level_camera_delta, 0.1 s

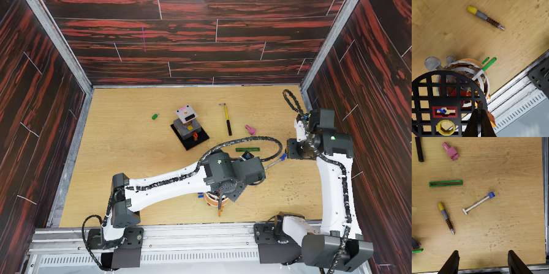R 319 706 356, 1 93 38, 100 0 -3, 51. L 86 726 237, 16 96 22, 77 2 -64, 6. Camera 936, 1 86 50, 100 -1 0

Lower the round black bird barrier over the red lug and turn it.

R500500500500500500501 L502495496499501498494
